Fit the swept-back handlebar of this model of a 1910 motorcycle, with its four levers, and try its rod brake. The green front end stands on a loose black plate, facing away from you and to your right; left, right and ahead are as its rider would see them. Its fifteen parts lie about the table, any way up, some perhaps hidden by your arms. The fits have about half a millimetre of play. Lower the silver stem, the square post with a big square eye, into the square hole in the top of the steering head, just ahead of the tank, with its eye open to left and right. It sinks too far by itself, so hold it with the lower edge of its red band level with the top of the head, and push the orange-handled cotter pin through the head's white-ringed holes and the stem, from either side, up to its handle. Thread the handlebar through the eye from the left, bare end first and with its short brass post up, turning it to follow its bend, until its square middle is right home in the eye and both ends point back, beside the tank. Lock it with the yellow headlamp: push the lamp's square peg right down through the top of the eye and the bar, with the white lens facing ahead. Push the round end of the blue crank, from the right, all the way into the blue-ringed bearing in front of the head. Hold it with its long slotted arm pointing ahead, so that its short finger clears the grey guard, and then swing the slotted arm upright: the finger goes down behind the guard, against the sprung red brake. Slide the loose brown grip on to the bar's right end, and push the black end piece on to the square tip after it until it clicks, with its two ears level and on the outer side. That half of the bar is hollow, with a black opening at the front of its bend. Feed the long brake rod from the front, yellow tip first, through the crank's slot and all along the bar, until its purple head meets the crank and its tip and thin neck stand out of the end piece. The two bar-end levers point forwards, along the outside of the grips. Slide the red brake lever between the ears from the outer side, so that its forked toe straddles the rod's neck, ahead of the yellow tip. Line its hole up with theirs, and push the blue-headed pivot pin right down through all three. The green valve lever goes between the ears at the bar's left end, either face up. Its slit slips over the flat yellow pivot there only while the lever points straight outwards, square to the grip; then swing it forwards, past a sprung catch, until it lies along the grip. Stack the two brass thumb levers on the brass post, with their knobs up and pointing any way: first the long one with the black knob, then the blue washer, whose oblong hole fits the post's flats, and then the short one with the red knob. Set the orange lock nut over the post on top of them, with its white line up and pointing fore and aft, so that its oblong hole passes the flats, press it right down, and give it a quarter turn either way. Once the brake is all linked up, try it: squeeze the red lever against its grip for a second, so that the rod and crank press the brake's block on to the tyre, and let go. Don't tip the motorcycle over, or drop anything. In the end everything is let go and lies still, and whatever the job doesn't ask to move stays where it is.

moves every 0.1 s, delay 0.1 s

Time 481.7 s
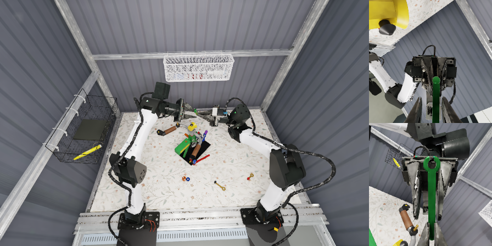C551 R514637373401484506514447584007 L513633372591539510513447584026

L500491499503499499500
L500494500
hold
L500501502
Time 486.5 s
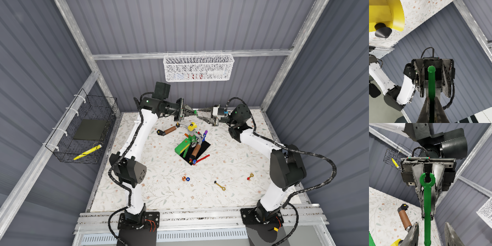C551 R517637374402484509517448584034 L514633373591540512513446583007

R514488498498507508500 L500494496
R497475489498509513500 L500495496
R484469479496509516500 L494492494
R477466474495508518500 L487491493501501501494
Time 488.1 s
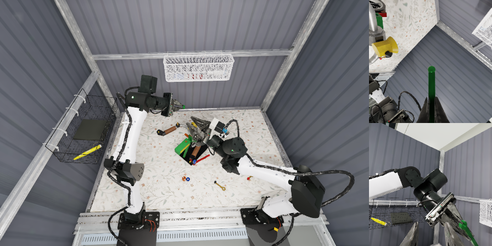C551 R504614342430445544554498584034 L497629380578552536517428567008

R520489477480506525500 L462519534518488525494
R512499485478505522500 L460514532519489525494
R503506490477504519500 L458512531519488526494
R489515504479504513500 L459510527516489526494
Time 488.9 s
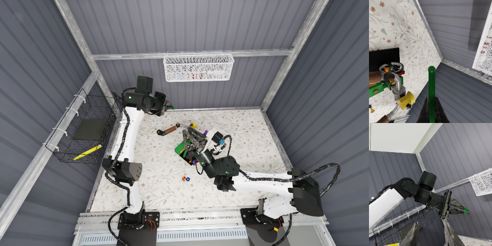C551 R498619339449453572559541569034 L480638392548565559536424554008

R466521519488503503500 L466511517509494523494
R475516513492501502500 L473508513507495518494
R474519511492501502500 L473511512505496518494
R473521511492501502500 L473513512504496520494
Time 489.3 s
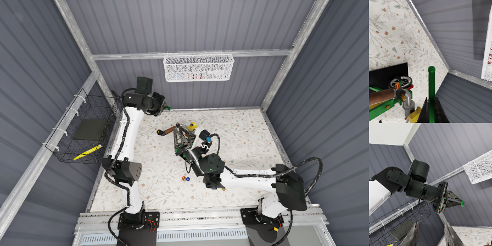C551 R490626344452461579563547562034 L475642394537569563545428552008

R466523514491502503500 L471518513503496522494
R472520510494500502500 L476517511502497518494
R474524509493501501500 L476522510500498519494
R474525509493501502500 L476525510499498520494
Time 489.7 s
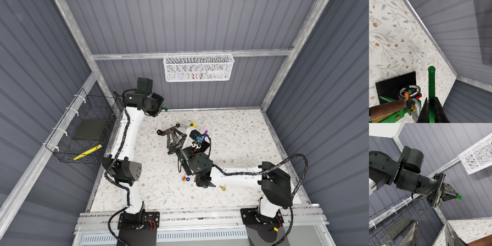C551 R483633349455468583566551555034 L470645396527572564554434552008

R469527512492502502500 L474528511499498523494
R467535512492503501500 L473532510497499524494
R468540512492503500500 L472532510497499525494
R471539510492503501500 L473531510496500524494
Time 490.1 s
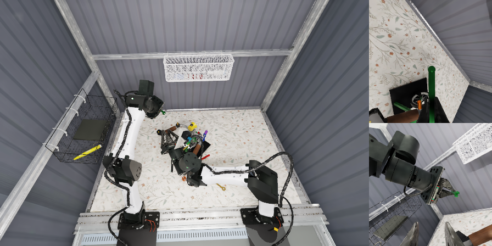C551 R475642353459475588570554547034 L466651396516577562563444553008

R472538509492504502500 L474534509495500525494
R473538509493504502500 L475535508494501525494
R474540508493504502500 L474538507493501525494
R475544507493504501500 L475536506492502524494
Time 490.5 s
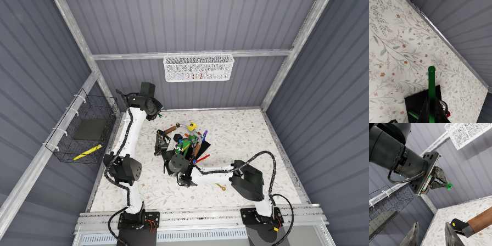C551 R467654357465482592573556539034 L460658396503580559572457554008

R476546507493504501500 L476535506492502524494
R477546506494504501500 L477534505492502524494
R478547505494504501500 L477534503491502524494
R480546503495504501500 L478532503491502523494
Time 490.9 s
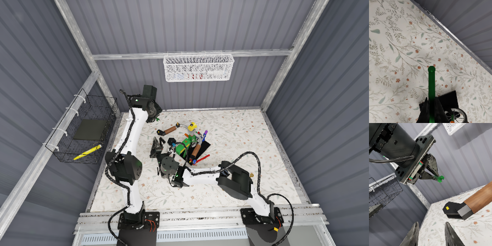C551 R462667360471489595577557530034 L456665396492583555579472554008

R482540502495503501500 L480528503492502521494
R485536500496502501500 L482527501492501519494
R487530500497502501500 L485525500493501516494
R488526499498501502500 L486523500493500515494
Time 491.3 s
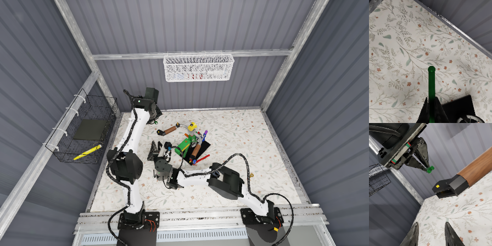C551 R459677361476494597579557524034 L453669395485584552583483553008

R489525499 L487521501494500513494
R490520498499499502500 L489516502495500512494
R491517498499499502500 L491517499495500511494
R490514497 L494516497495500511494
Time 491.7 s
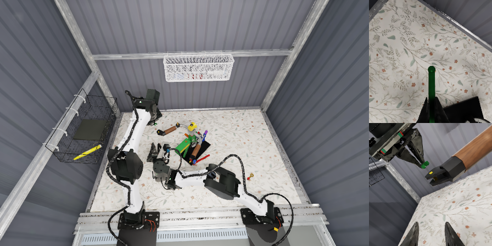C551 R457682362477495597580556522034 L452671395482585550584487553008

R490515497 L495516494495500510494
R489517497499498501500 L495512493496500510494
R490519497 L494508493497500509494
R490517497 L493503493498500509494
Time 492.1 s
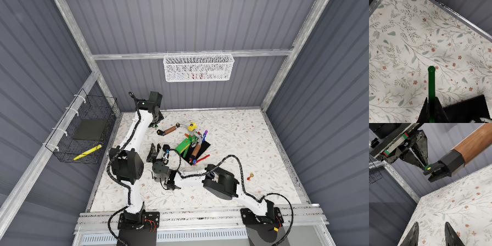C551 R457684362478496597580557521034 L454676392481587546585491552008

R491514497 L492499495500500508494
R491512496 L491496497501499508494
R491510496 L490496498501499508494
R492510496 L490497499500499508494
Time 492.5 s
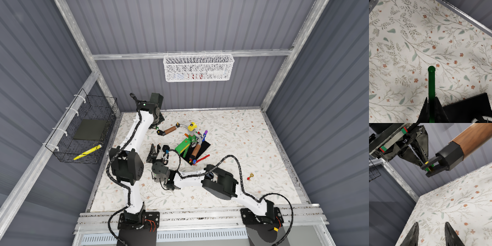C551 R456685362478496597580557520034 L455676391481587546585491552008

R493509497 L490498499500499508494
R496505498 L490498499500499508494
R498499500 L491498499500499507494
R499495500 L493499498499499505494
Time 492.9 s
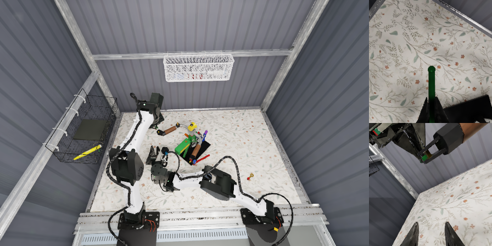C551 R455689361477497597580556521034 L453676392477585547585494552008

R499495500 L495499498499500504494
R499497500 L497500498
R499498500 L499500498
hold
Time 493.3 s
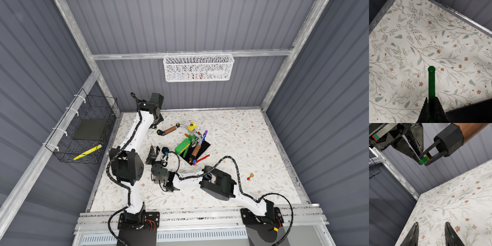C551 R455688361477496597579558521034 L452675391474585546585498552007

hold
hold
hold
hold
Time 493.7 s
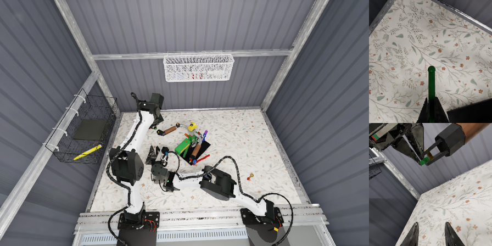C551 R455688361476496597579558522034 L452676391474585546585498552007

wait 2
L502499501
L503499500502500499494
L504499500
L504499499502501500494
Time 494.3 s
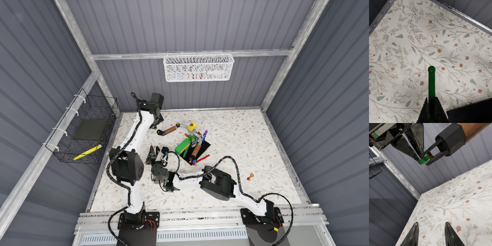C551 R455688361476496597579558522034 L452675391474585546586498552007

L503498498
L503498497503500500494
L502498497
L501500497
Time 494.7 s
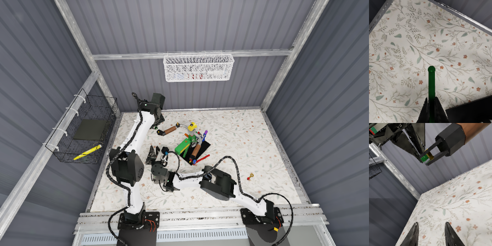C551 R455688361476496597579558522034 L454675390475585547586498550007

L501500499
L500501499
L500501498
L500502498
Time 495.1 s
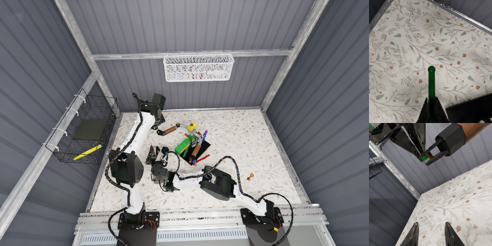C551 R455688361476496597579558522034 L455674389475584547587498550007

L500501498
L500500498
L500500498
L500501497
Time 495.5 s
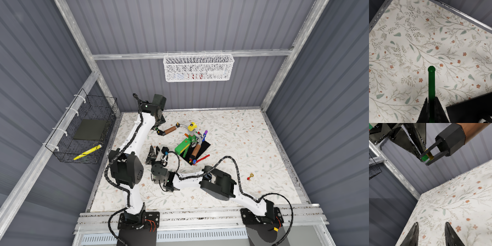C551 R455688361476496597579558522034 L455674388475584548587498549007

L500501497
L500501497
L500501498
L500502499
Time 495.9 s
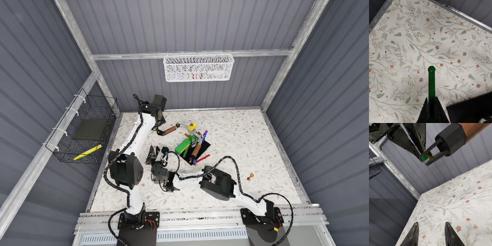C551 R455688361476496597579558522034 L455674388474584548587498550007

L500502499
L501502499
hold
hold
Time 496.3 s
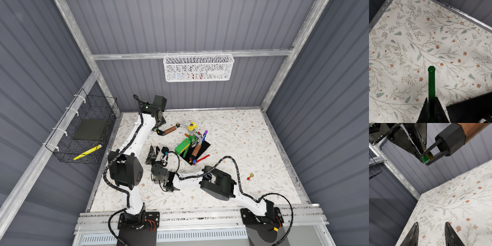C551 R455688361476496597579558522034 L456675387475584548586498550007

hold
hold
hold
hold
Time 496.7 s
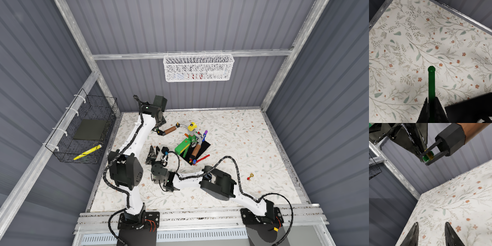C551 R455688361476496597579558522034 L456675388474584549586497551007

hold
L499500497
L500501495
L501501493
L503501493
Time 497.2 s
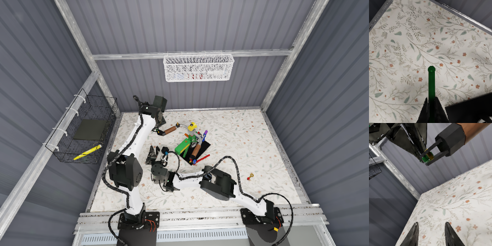C551 R455688361476496597579558522034 L455675386474583549586497551007

L505501494
L505501494
L506502494
L507502493
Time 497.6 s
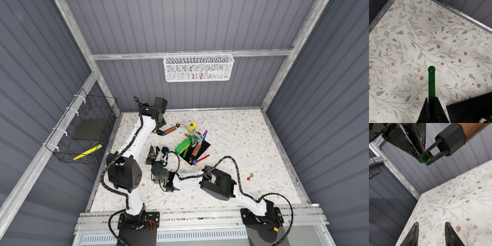C551 R455688361476496597579558522034 L456675385473583549586497552007

L507502493
L508502493498501499494
L509502494
L509503495498502499494
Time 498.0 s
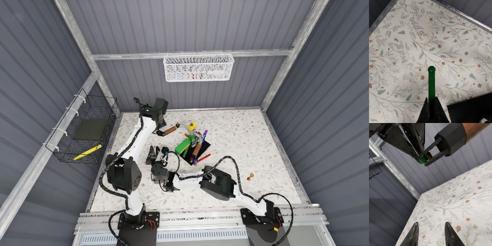C551 R455688361476496597579558522034 L456674384471582549585498552007

L508503495498502498494
L508503495497502498494
L509503495497503498494
L509503495497503498494
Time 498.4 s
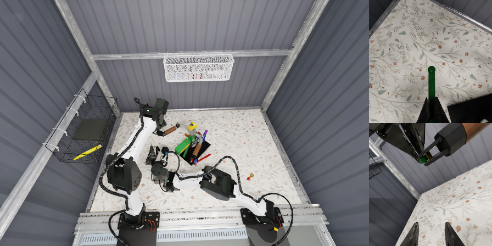C551 R455688361476496597579558522034 L456674384471582550585498553007

L508503496497502498494
L506503496497502498494
hold
hold
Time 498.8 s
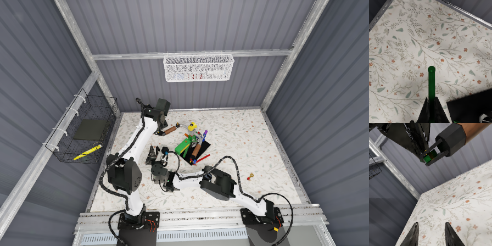C551 R455688361476496597579558522034 L458675382473583548586499551007

hold
hold
L499500502
L499500502
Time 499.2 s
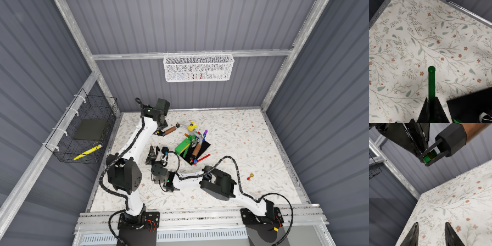C551 R455688361476496597579558522034 L458675382474584548586498551007

L499500502
L500500502
L500499502
hold
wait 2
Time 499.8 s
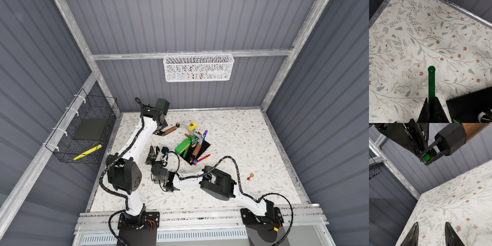C551 R455688361476496597579558522034 L458674382474584548586498551007

hold
L503500503500508501494
L506500504500514501494
L507500505500516501494
L509500504501518500494
L510499502501520500494
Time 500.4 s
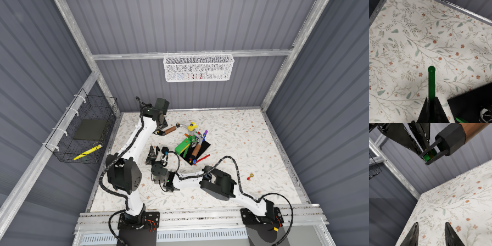C551 R455688361476496597579558522034 L459675383479584550591499541007

L511498501501522500494
L512498501501523500494
L509499500502520500494
L506499498502518500494
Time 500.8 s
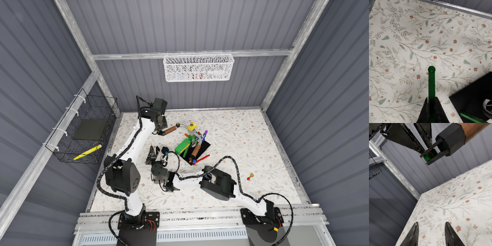C551 R455688361476496597579558522034 L461675384487584553597500524007

L505499498502513500494
L503498499501508500494
L502498499501505500494
L501498498501503500494
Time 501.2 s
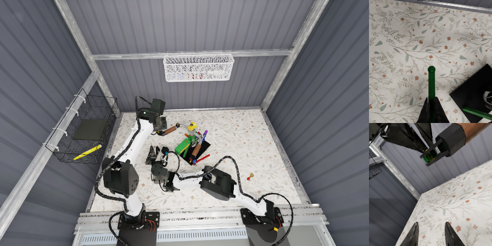C551 R455688361476496597579558522034 L462675383492584554599499515007

L501498498
L500498498
L500499498
hold
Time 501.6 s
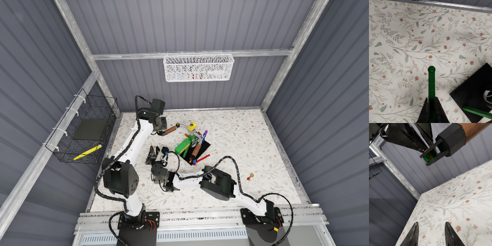C551 R455688361476496597579558522034 L462675383493584554599499513007

hold
hold
hold
hold
